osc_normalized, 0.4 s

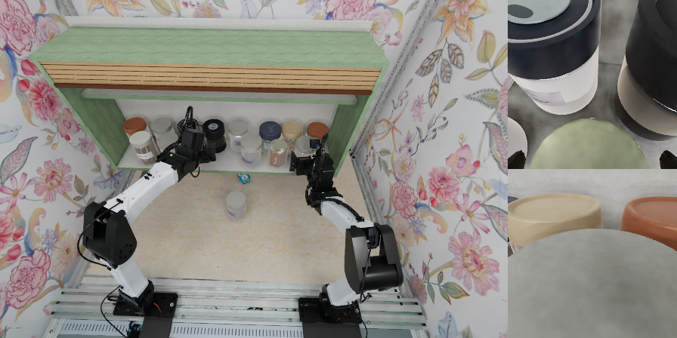R 489 -238 252, 98 13 -16, 13 -99 0, 94. L 494 177 250, 82 12 -56, 14 -99 0, 94. Camera -116 -58 891, 63 2 -78, 3 -100 0

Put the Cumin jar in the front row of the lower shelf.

[-0.001, -0.001, 0.002, -0.003, -0.005, 0.000, -1.00, 0.001, -0.001, 0.005, 0.000, 0.000, 0.000, -0.99]
